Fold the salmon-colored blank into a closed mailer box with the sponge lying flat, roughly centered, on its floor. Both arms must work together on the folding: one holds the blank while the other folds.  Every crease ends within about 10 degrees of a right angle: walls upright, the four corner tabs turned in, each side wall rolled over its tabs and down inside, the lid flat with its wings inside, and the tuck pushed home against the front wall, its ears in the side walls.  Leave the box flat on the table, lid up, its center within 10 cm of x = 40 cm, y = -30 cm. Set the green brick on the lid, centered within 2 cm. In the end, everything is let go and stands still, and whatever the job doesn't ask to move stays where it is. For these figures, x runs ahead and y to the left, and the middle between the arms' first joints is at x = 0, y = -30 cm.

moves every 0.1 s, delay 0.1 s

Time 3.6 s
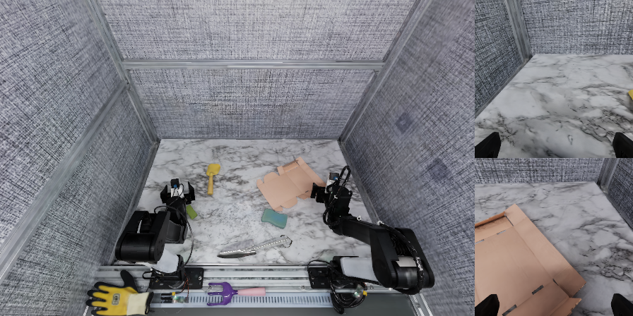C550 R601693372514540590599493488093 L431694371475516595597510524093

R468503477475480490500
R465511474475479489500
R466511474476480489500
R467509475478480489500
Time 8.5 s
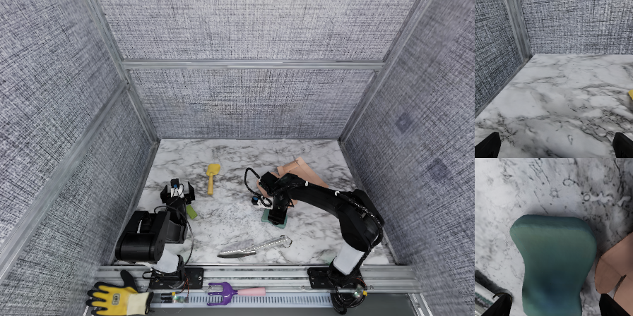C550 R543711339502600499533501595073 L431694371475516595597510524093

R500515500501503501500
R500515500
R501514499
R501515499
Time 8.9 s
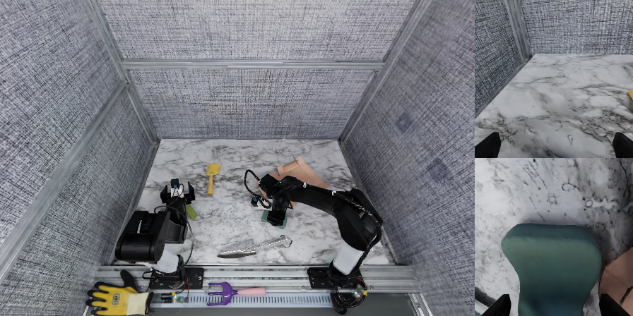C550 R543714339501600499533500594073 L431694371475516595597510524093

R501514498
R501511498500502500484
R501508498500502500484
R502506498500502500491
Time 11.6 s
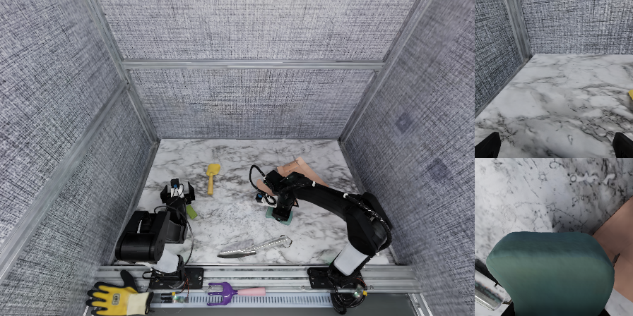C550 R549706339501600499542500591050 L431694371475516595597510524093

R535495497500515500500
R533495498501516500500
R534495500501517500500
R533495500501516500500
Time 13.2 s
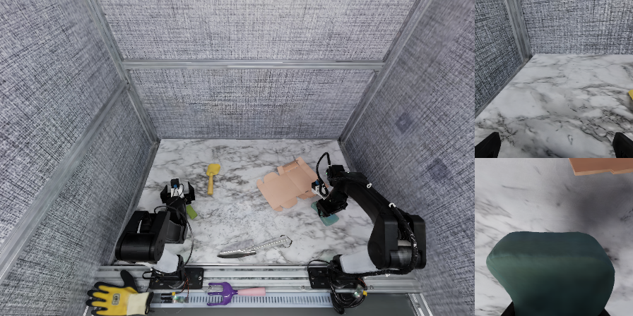C550 R598705339500600497593501536050 L431694371475516595597510524093

R535499519502514499500
R537498521503514499500
R535502520503511499500
R532506518503508499500
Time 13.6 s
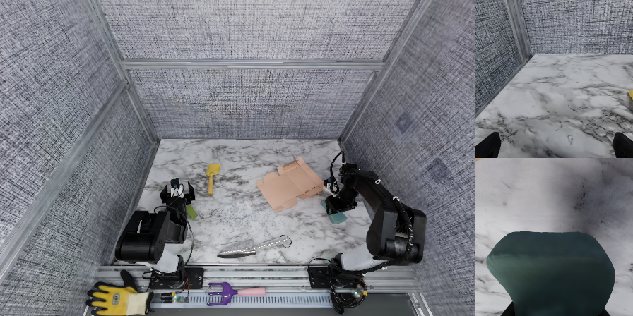C550 R609706342499600497598502519050 L431694371475516595597510524093

R521513515503502499500
R514515514503500498500
R509515513503498498500
R506516508502498499500
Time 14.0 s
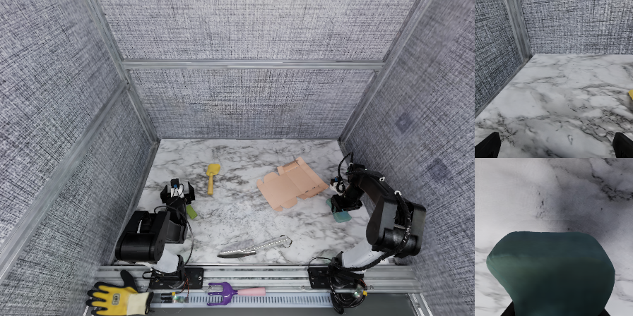C550 R614710345499600498599501516050 L431694371475516595597510524093

R505516505
R504514504
R504512505
R503511505
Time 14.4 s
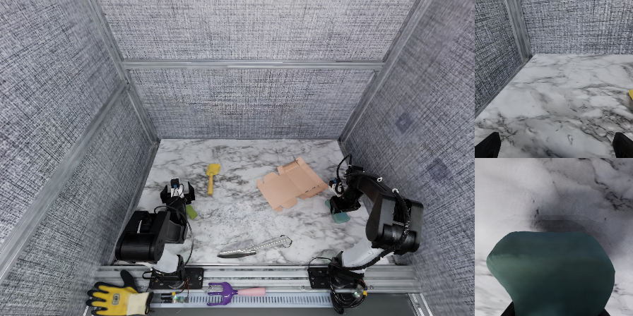C550 R614714345499600498599501516050 L431694371475516595597510524093

R503512504
R503512503
R503509503
R503505504
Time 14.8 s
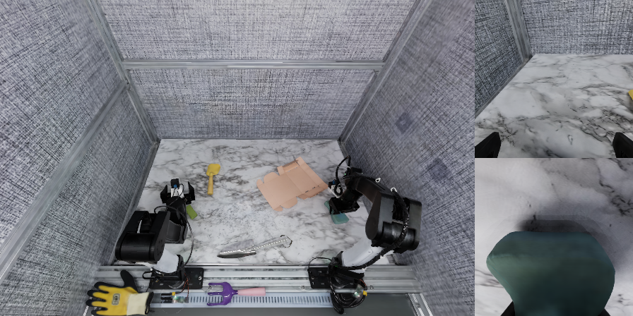C550 R614717345499600498599501516050 L431694371475516595597510524093

R503503504501499499514
R503503503501499499507
R503503503
R502503502
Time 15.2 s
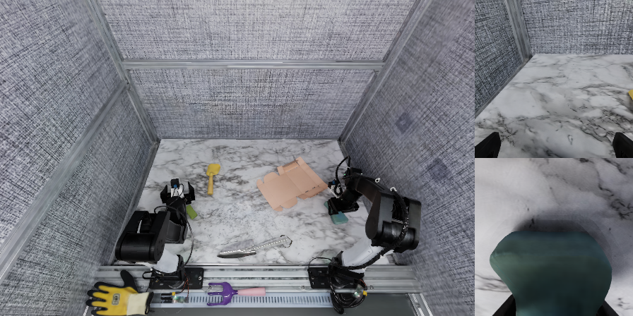C550 R614717346499600499599501517057 L431694371475516595597510524093

R502502502
R502502501
hold
R502500500500500500513
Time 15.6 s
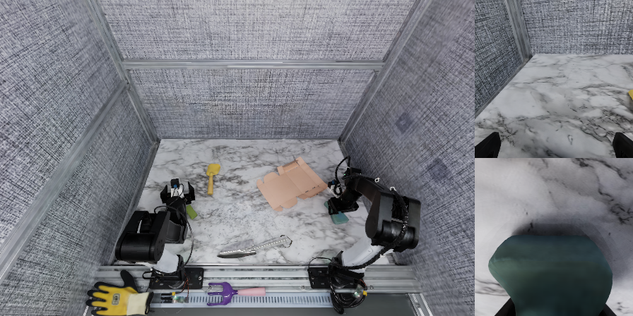C550 R614717346500600499598501517057 L431694371475516595597510524093

R501500499500500500513
R500500499500500500508
R500500500
hold
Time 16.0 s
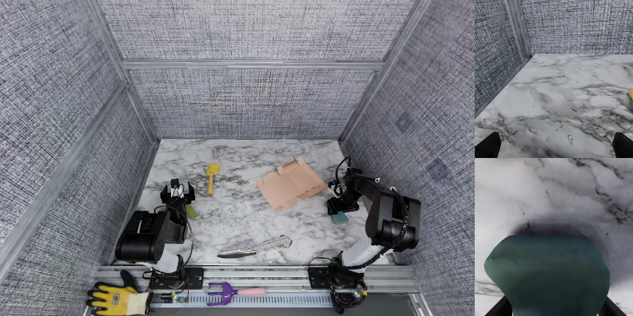C550 R615717346500600499598501517069 L431694371475516595597510524093

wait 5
R500482500
R500464500
R499457502501507499500
R498456504503514498500
R493464503503522498500
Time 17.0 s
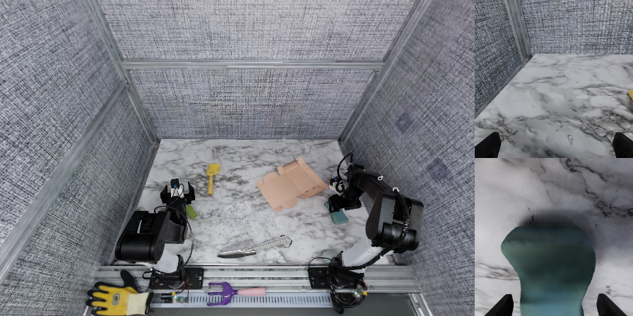C550 R615709348500600500599500514069 L431694371475516595597510524093

R489471504502527499500
R485477508503529498500
R484479512504530498500
R484481514505531497492
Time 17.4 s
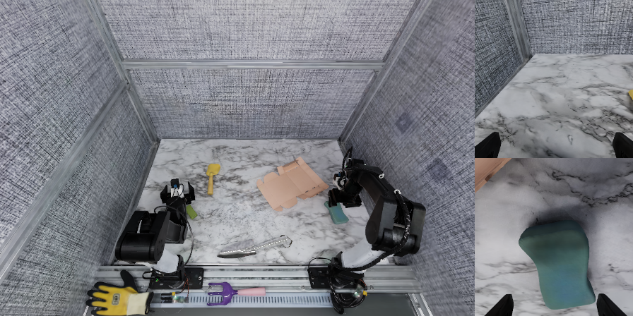C550 R611704349500600500600500490069 L431694371475516595597510524093

R484482516506532497492
R484483518506532497491
R485484518506533497495
R485485518505533497493
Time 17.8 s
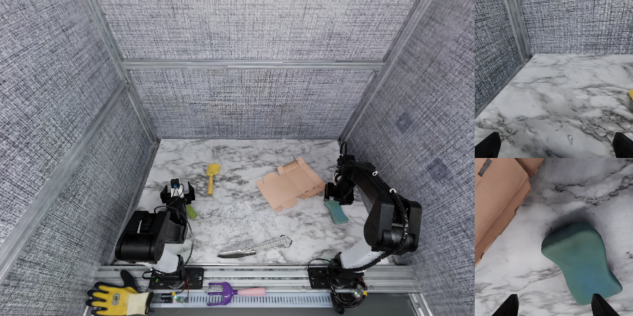C550 R605701353503600503593499464058 L431694371475516595597510524093

R486487517504533497495
R485489517504533497493
R486490517504533497495
R491491512503525497500
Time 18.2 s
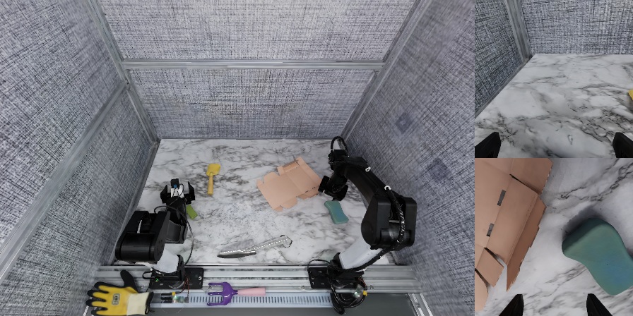C550 R599699358506600505580498440050 L431694371475516595597510524093

R493492512503524497495
R494493511503522497495
R493493513503521497500
R495493510503515497500
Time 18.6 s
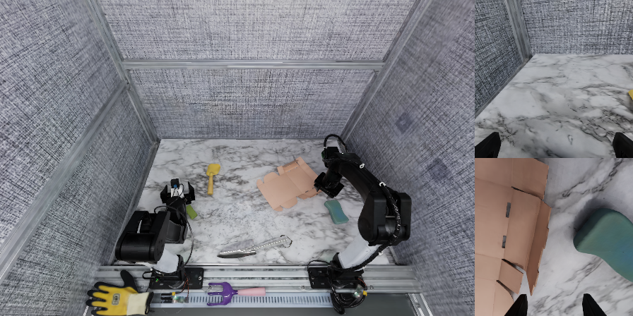C550 R596699361508600504566498425046 L431694371475516595597510524093

R498495509503514497500
R500497509503513497500
R500499511503514497500
R500500512503513497500
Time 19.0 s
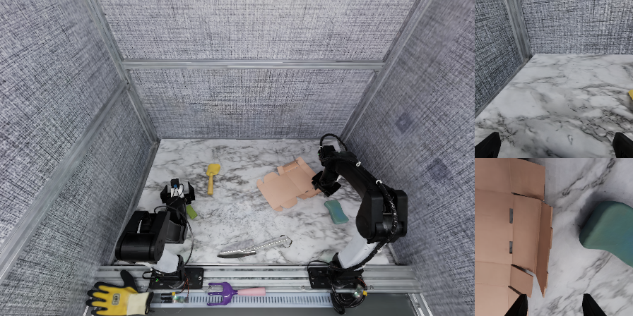C550 R595699362509600503557498418046 L431694371475516595597510524093

R500499513504513497500
R500497512504510497500
R501495511505507497500
R501494510504504498500
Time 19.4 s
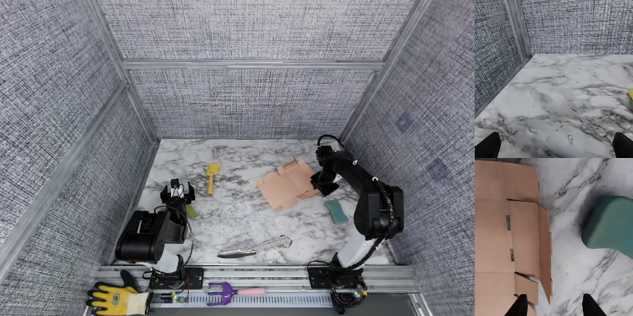C550 R594701363510599502550497413046 L431694371475516595597510524093

R501493509504503498500
R501493508504502498500
R501494508504502498500
R501495507503501498500
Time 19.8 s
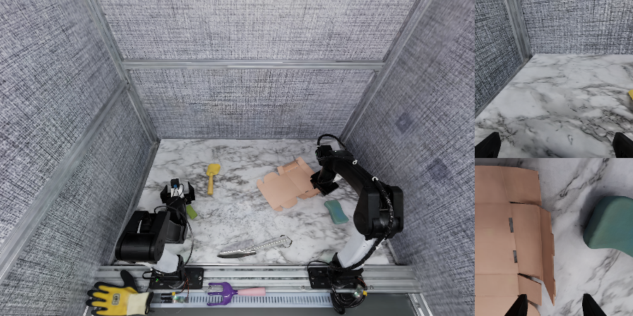C550 R594700364511599504548498412046 L431694371475516595597510524093

R501496505
R501497503
hold
hold
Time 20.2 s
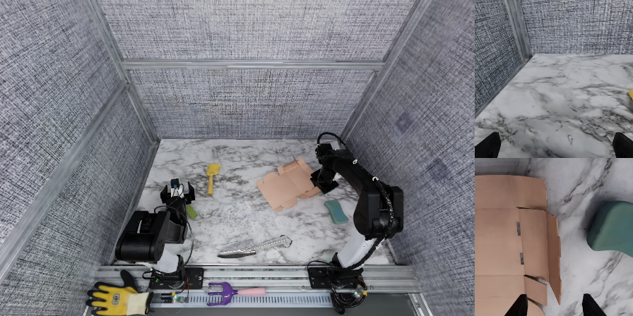C550 R595699365512599506547499412046 L431694371475516595597510524093

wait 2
R498514499
R497527498
R497541497
R499548496498499500500
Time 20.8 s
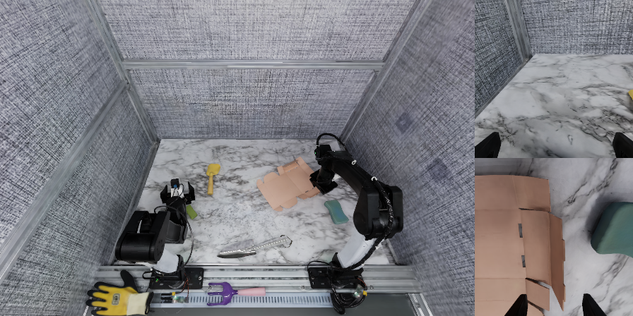C550 R594704365512599506548499412046 L431694371475516595597510524093

R500534499500499500477
R500518502502499500477
R500506502502499500488
R500504500
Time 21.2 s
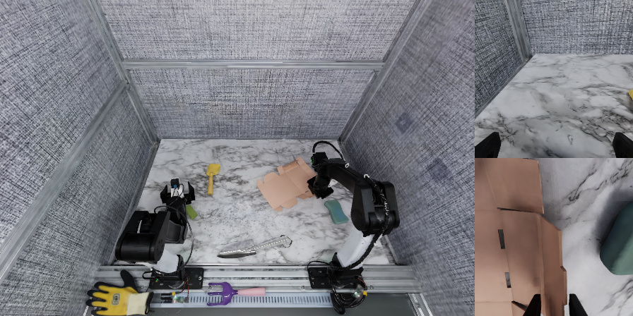C550 R594712366512599506548500412023 L431694371475516595597510524093

R500504496
R500504495
R500504495499500500477
R500503495499500500477
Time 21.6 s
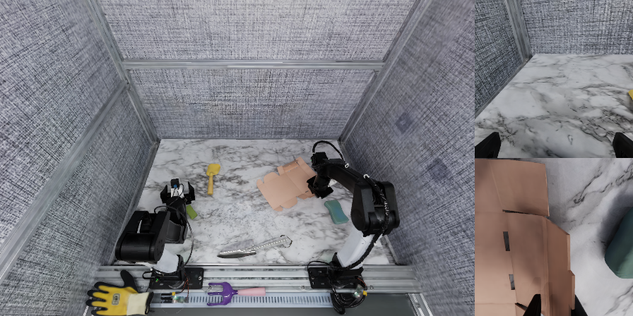C550 R594713365512599506548500412009 L431694371475516595597510524093

R500501498499500500492
hold
hold
hold
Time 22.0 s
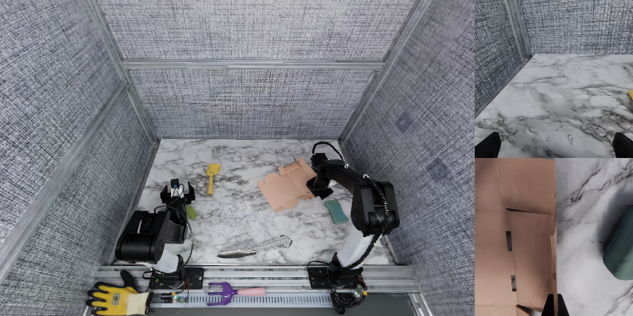C550 R594713365512599506548499412001 L431694371475516595597510524093

L500487500
L500474500
R496499499500495500499 L504467500498501498493
R492500500500490500499 L508470501494502496493
R488500502500486500499 L517493498485504494493
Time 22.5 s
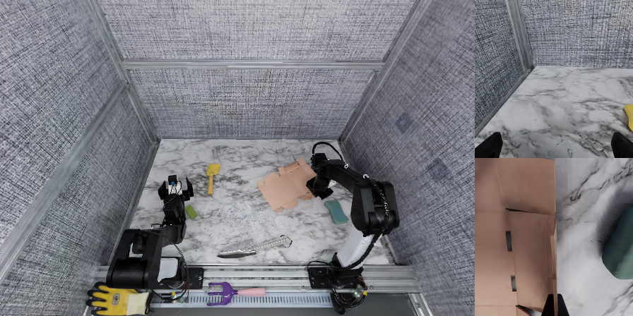C550 R593713365513599506550499414001 L432680371476510596597508524087

R487501503500483501499 L524510496479505492500
R486501504501482501499 L531523493475506490493
R485502506501480501499 L534526492474505488495
R481503508501479502499 L537525490473505487492
